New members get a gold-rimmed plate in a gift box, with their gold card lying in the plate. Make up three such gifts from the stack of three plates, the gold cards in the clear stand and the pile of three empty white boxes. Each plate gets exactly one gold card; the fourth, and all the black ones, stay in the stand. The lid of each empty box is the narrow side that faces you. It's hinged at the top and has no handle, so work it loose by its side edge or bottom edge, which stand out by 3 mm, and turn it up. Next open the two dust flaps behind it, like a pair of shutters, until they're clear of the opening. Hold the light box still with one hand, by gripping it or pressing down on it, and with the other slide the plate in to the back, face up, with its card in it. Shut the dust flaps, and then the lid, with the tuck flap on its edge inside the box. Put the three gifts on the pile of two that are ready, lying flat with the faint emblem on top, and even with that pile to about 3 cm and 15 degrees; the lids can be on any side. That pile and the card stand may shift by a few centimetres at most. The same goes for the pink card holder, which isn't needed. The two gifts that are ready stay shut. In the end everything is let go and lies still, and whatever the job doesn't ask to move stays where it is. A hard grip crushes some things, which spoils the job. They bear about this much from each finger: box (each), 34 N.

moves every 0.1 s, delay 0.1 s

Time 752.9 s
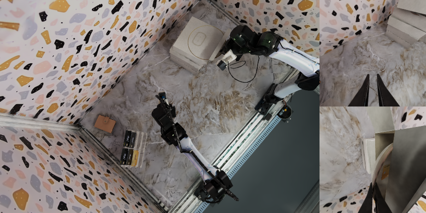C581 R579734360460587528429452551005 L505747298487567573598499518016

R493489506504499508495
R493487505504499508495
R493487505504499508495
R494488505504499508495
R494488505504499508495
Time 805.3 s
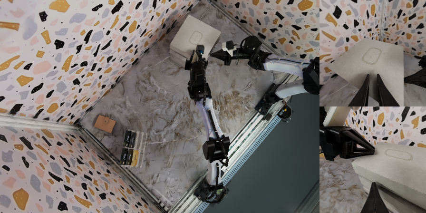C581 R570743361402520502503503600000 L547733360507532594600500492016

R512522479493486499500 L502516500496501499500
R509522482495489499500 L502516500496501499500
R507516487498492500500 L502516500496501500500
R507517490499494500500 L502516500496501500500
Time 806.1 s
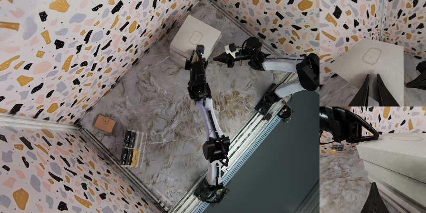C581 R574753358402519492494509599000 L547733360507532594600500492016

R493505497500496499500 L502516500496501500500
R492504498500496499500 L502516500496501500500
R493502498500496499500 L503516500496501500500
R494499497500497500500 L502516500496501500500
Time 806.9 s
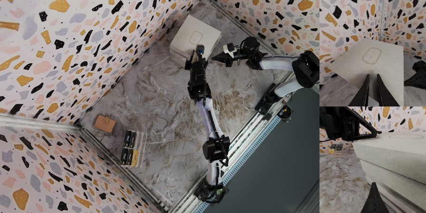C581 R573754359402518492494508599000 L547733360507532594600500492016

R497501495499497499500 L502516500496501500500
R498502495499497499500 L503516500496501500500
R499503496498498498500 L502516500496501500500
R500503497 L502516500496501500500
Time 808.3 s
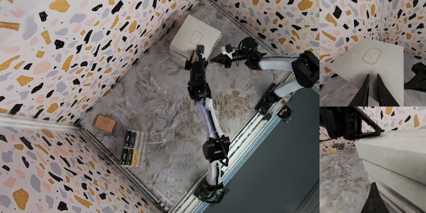C581 R570755356403521490491509599000 L547733360507532594600500492016

R493497509505508500500 L502516500496501499500
R494497510505508501500 L502516500496501500500
R494496510505508501500 L503516500496501500500
R495495510505508501500 L502516500496501500500
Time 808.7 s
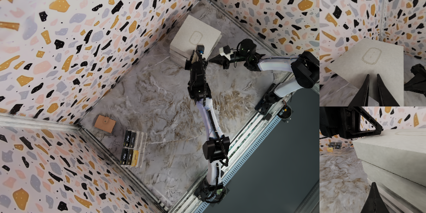C581 R569756357403522494495507600000 L547733360507532594600500492016

R495495509505507501500 L502516500496501499500
R496494509505506502500 L502516500496501499500
R497493509504505502500 L502516500496501500500
R498493508504504503500 L502516500496501500500
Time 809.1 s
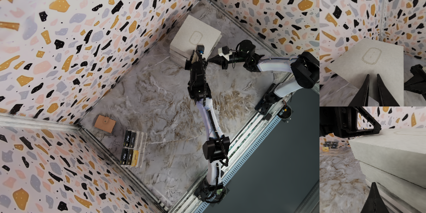C581 R568756357403523498499505600000 L547733360507532594600500492016

R498493507503504503500 L502516500496501500500
R498493506503503503500 L502516500496501500500
R499494506503503502500 L502516500496501500500
R499495505502503502500 L502516500496501499500
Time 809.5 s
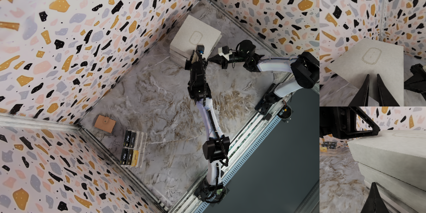C581 R567756358403522499500504600000 L547733360507532594600500492016

R500496504502502501500 L502516500496501500500
R500496504 L502516500496501500500
R500496503 L502516500496501500500
R500496503 L502516500496501500500
R500496503 L502516500496501500500
R500496503 L502516500496501500500
R500496503 L502516500496501500500
R500497503 L502516500496501500500
R500497503 L502516500496501500500
R500497503 L502516500496501499500
R500497502 L502516500496501500500
R499497502 L503516500496501500500
R499498501 L503516500496501499500
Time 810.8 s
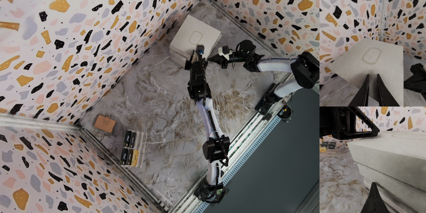C581 R567755358402522500501503600000 L547733360507532594600500493016

R500498501 L503516500496501499500
R500498501 L503516500496501500500
L503516500496501500500
L503516500496501500500
L503516500496501499500
L503515500496501500500
R511499498496495501500 L501502502501501500500
R523499497491489502500 L499488504506500501500
R530502503491497499500 L498476506512500503500
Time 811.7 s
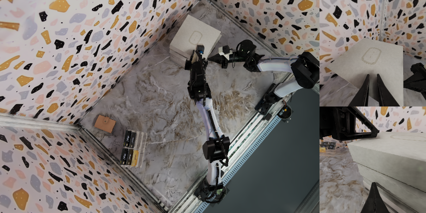C581 R569753361402520501502502600000 L547733360507532594600500493016

R532510503490504495500 L498463509517500504500
R530519499489510491500 L498464509517500504500
R531531502486515488500 L498466507515500503500
R534540513483519486500 L500463498515500503500
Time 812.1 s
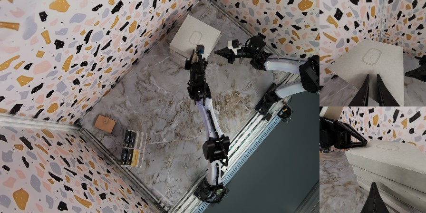C581 R577747366402517513513499599000 L547733361507530595600501493016

R536544521481521486500 L501461489514500503500
R529542514482515487500 L501461488513500503500
R528543513481512489500 L501459484512500503500
R528544513480509490500 L502456482513500503500
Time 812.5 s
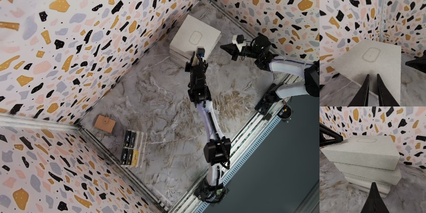C581 R585750376408523533534503594000 L547733357507529596600501493016

R528543514480508491500 L502455480513500503500
R526544516478507491500 L496456473513496503500
R521545518476505492500 L490457468513492503500
R517541516477503494500 L487457469514490504500
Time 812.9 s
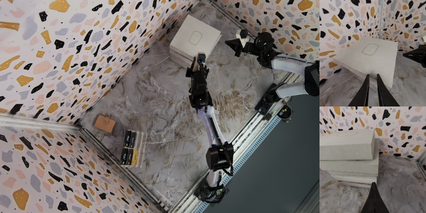C581 R594755386415531543548509587000 L548736348505533594600501495016

R509541515476499495500 L482451470516488504500
R502536500479495496500 L485429484523490505500
R498532490481493497500 L488414495527493506500
R498528480484493498500 L492406506530496506500
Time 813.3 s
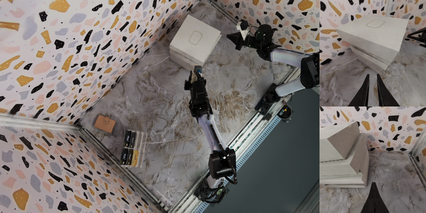C581 R597759395419536545553515584000 L545746338496543590600501503016

R499526479485493499500 L494409509529498506500
R499525480486493499500 L496413508528499505500
R499524480486493499500 L496414508527499505500
R499523482487494499500 L496418508526499505500
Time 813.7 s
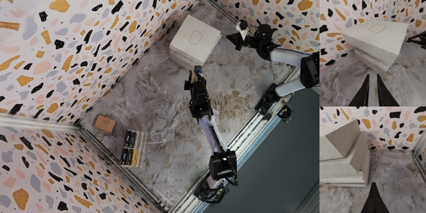C581 R596761393418538542551518584000 L544742338495539592600502505016

R499524497485495498500 L490432495523495505500
R498521508486496498500 L487452486519492504500
R492518518487495498500 L483476474513488503500
R484512520489492499500 L481495468508486502500
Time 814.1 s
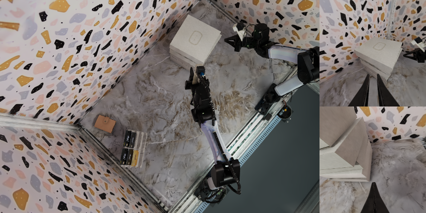C581 R596769395417546533549529582000 L541726333488525596599504512016

R482509516490491500500 L482502471506487502500
R481511513489489500500 L480500469506486502500
R481513510489488499500 L479496468507486503500
R481512508490488499500 L480495469508486503500
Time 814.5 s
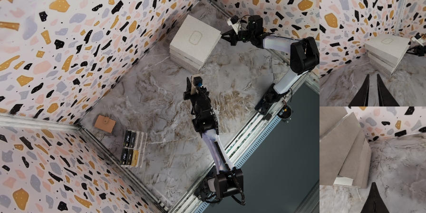C581 R590772403415548521542539582000 L536731321475527593597505524016

R482512505490488499500 L480495468508486503500
R482512501490487499500 L480497467507485503500
R483511499491487499500 L481499470506486502500
R483510496491487498500 L480499468506486502500
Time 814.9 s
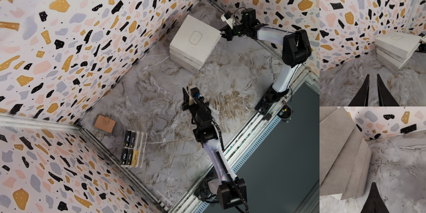C581 R584775408414550509535545582000 L531732309462526589592506538016

R484510493491486498500 L479500467506485503500
R484509491492487498500 L481502468506486502500
R484509488492486499500 L481502467506486502500
R484510485491486498500 L480501466506485502500
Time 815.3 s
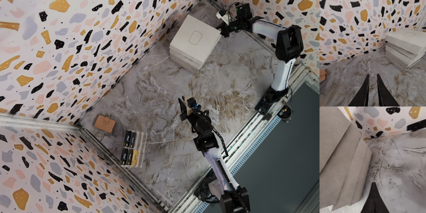C581 R580777411415552498529550582000 L526734298450526583586507550016

R485509486492487499500 L481502468505486503500
R486508485492487499500 L480502467505486503500
R486508484491487499500 L480503466505485503500
R487507485492487499500 L481504467504486502500
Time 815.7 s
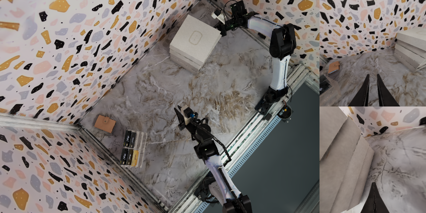C581 R576780411416553487522554581000 L520736286438525575578507562016

R487508482492488499500 L481504466504486502500
R487509479491489498500 L481505465504486502500
R488508479492490499500 L482508467503486502500
R488507478493491499500 L482509466502486501500
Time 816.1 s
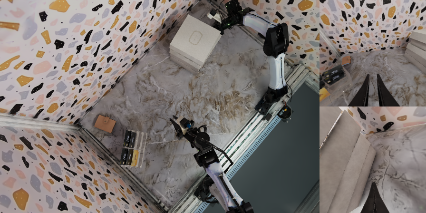C581 R572782411418553479516557580000 L514737274428524565568508573016

R490507476494493500500 L482509465502486501500
R491506477495495500500 L483510466502487501500
R492504481496496501500 L483513465501486501500
R495504484497497501500 L482515464500486501500
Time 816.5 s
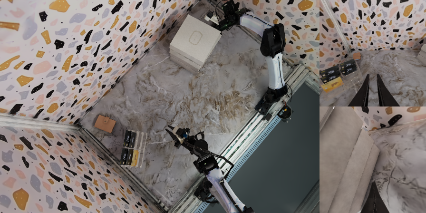C581 R570784407420554474514559579000 L509738262419522555557507582016

R496500489498497501500 L483514466500487501500
R497499490498497502500 L483513464500487501500
R497498490498497502500 L484512466500487501500
R497498490498497502500 L485513468500488500500
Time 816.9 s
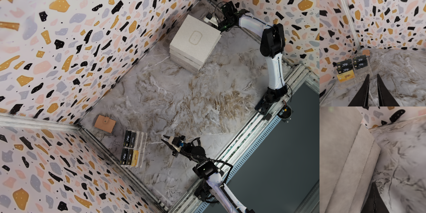C581 R570784407420553474514560579000 L503741250412522542544508589016

R497498491498498501500 L490511479500492500500
R498499492 L492511483500493500500
R499499494 L493511485500494500500
R500498498 L492512485499494500500
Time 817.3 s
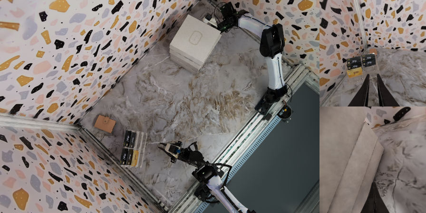C581 R569785404420552471512561578000 L500742243409522534536507593016

R501497500 L493511486499495500500
R501497500 L494509489500496500500
R501497501 L495509491500497500500
R501497501 L496509493500497500500
